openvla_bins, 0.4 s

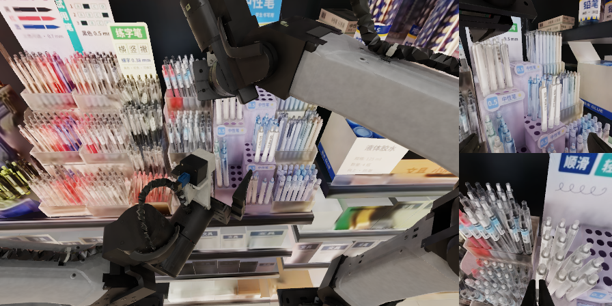R -25 -149 441, -19 -25 95, 98 -16 15, 5. L -8 26 401, 48 -72 49, 87 36 -33, 93. Camera 544, 2 -72 -69

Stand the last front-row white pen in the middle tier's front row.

131 114 112 132 127 131 0 128 128 128 128 128 128 255
